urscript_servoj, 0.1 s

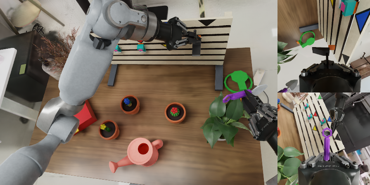R joints 16 -29 -88 133 3 12 7, 384 -304 295, 87 41 -25, 41 -35 84, 16. L joints 16 -85 5 -83 -154 -35 -76, 567 -185 300, 24 -69 -68, 92 -5 38, 7. Camera 162 -186 857, 36 28 -89, 11 -96 -26
servoj([0.2796, -0.5023, -1.5322, 2.3184, 0.0475, 0.2034, 0.1267]) # right
rq_move(215) # right
servoj([0.2864, -1.4882, 0.0908, -1.4551, -2.6808, -0.6186, -1.3259]) # left
rq_move(238) # left

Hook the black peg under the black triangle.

rq_move(255) # right
servoj([0.2687, -1.5140, 0.1011, -1.4260, -2.6714, -0.6210, -1.3122]) # left
rq_move(255) # left
